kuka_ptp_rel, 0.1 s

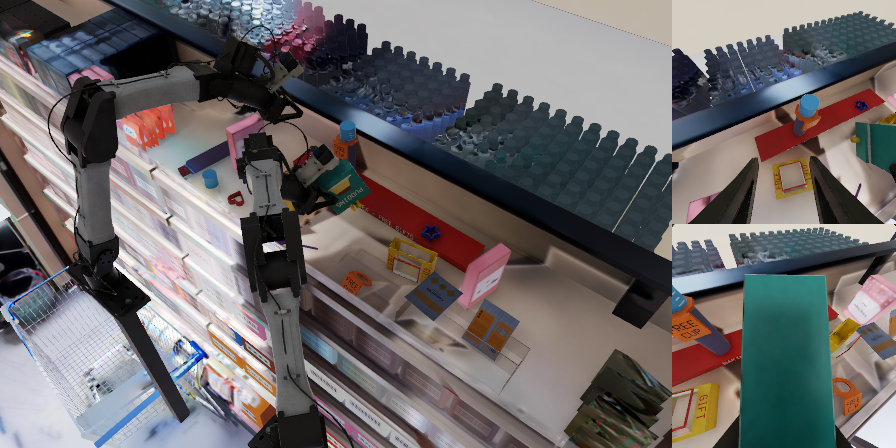R joints 51 139 127 -61 56 68, 436 15 166, 74 -40 -53, -46 -89 3, 36. L joints -6 107 94 -24 15 12, 531 206 261, 74 -33 -58, -41 -91 -1, 53. Camera -190 -532 1023, 50 42 -75, 64 -77 0

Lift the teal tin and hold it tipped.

R: PTP_REL {A1 -0.03, A2 -4.20, A3 -8.45, A4 11.00, A5 0.93, A6 -8.67}
R: GRIP(0.0)
L: GRIP(53.1)
